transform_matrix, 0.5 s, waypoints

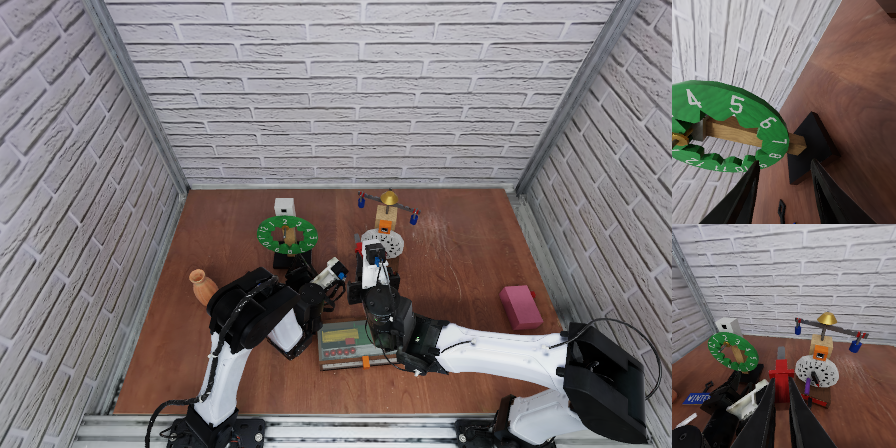R 303 -5 258, 97 20 -12, 20 -98 -1, 13. L 402 141 77, 98 16 -13, -4 -46 -89, 52. Camera -108 50 896, 62 0 -79, 0 -100 0
right matrix: 0.121 0.201 0.972 0.303 0.012 -0.979 0.201 -0.005 0.993 -0.013 -0.121 0.258; gripper: 0.013
left matrix: 0.198 -0.044 0.979 0.402 -0.873 -0.463 0.156 0.141 0.446 -0.885 -0.130 0.077; gripper: 0.052

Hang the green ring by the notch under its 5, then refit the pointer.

right matrix: 0.125 0.201 0.972 0.304 0.020 -0.980 0.200 -0.005 0.992 -0.006 -0.126 0.256; gripper: 0.000
left matrix: 0.174 0.004 0.985 0.402 -0.851 -0.502 0.153 0.143 0.495 -0.865 -0.084 0.090
